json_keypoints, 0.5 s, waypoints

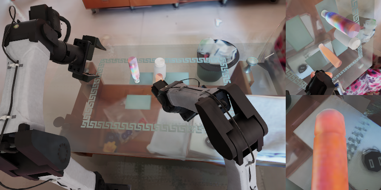R 355 -121 19, 33 -58 -74, -87 -50 0, 58. L 385 224 285, 45 -40 -79, 77 -28 58, 91. Camera -2 -1 700, 52 13 -84, 8 -99 -11
{"right": {"points": [315.3, -51.3, 108.6, 388.7, -101.6, 19.2, 321.2, -140.4, 19.6]}, "left": {"points": [330.4, 272.8, 380.3, 427.4, 208.9, 317.1, 342.1, 239.5, 252.9]}}

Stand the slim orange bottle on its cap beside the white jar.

{"right": {"points": [315.1, -51.4, 108.6, 373.5, -110.3, 19.3, 336.3, -131.7, 19.5]}, "left": {"points": [330.0, 272.1, 379.9, 427.3, 208.2, 317.1, 342.2, 239.1, 252.4]}}
